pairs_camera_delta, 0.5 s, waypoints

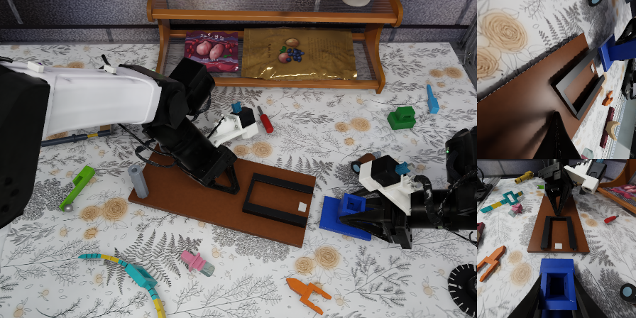R 181 82 616, -85 8 52, 27 -78 56, 34. L -11 49 665, 58 61 54, 52 23 -82, 0. Camera 590, 1 -59 -81

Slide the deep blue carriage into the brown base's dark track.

R: position x=-14 y=-2 z=+7 rotation rx=-1.0 ry=+0.6 rz=+0.5 grip=-34 | L: position x=-8 y=+10 z=+10 rotation rx=-0.5 ry=-2.7 rz=+1.3
